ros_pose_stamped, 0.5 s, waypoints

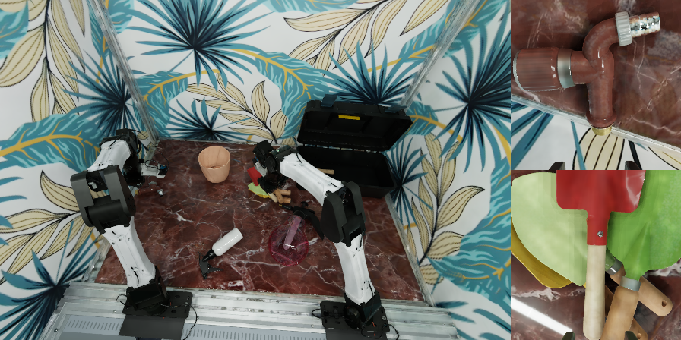R 410 -39 92, 25 -1 -97, 61 -77 17, 31. L 398 494 91, 11 20 -97, -95 -28 -16, 38. Camera -101 20 817, 64 1 -77, 6 -100 3
right_pose: {position: {x: 0.4101, y: -0.0391, z: 0.0923}, orientation: {x: 0.934, y: 0.335, z: 0.116, w: 0.049}}
right_gripper: {position: 0.0311}
left_pose: {position: {x: 0.3980, y: 0.4943, z: 0.0906}, orientation: {x: -0.800, y: 0.589, z: 0.015, w: 0.112}}
left_gripper: {position: 0.0379}

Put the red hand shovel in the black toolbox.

right_pose: {position: {x: 0.4305, y: -0.0331, z: 0.0233}, orientation: {x: 0.936, y: 0.322, z: 0.127, w: 0.059}}
right_gripper: {position: 0.0306}
left_pose: {position: {x: 0.3979, y: 0.4945, z: 0.0906}, orientation: {x: -0.800, y: 0.589, z: 0.015, w: 0.112}}
left_gripper: {position: 0.0380}
